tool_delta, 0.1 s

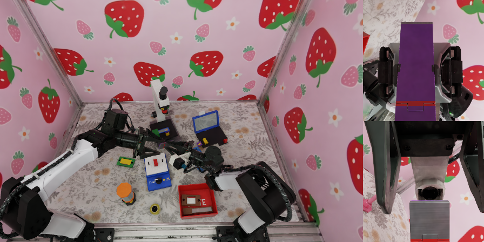R -53 662 424, -91 -13 40, 33 -80 50, 23. L -90 628 399, 92 39 1, 33 -81 49, 53. Camera 884, 0 77 64, 100 1 0

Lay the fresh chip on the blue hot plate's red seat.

R500500500500500500477 L510497505501502499495
